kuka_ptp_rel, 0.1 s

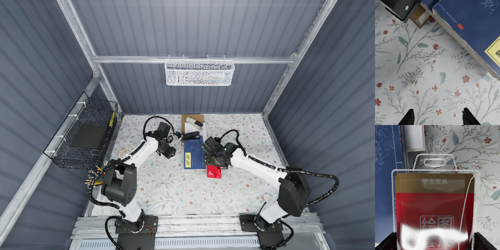R joints 43 93 71 -52 14 47, 281 -93 128, 36 2 -93, -9 -99 -5, 76. L joints -19 100 74 -47 10 25, 352 153 107, 23 -25 -94, -72 -69 1, 51. Camera -98 55 913, 63 -1 -78, -1 -100 0

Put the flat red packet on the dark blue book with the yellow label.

R: PTP_REL {A1 1.69, A2 1.90, A3 2.39, A4 -0.66, A5 0.29, A6 1.16}
R: GRIP(72.8)
L: GRIP(52.2)
